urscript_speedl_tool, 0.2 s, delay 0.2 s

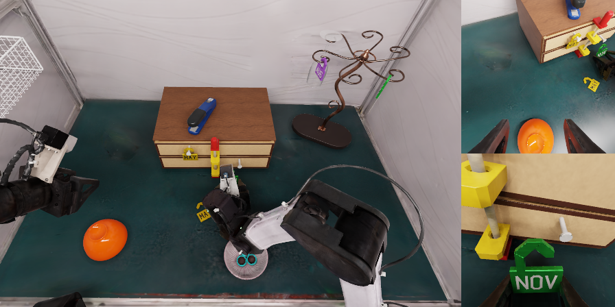R 25 655 384, 3 37 93, 99 -17 4, 43. L -298 451 268, 28 67 69, 93 0 -38, 56. Camera 688, 3 79 61, 100 -3 0

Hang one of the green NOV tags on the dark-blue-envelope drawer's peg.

speedl(in_tool([0.000, 0.000, 0.000, 0.00, 0.00, 0.00]), a=5) # right
rq_move(146) # right
speedl(in_tool([0.000, 0.000, 0.000, 0.00, 0.00, 0.00]), a=5) # left
rq_move(98) # left
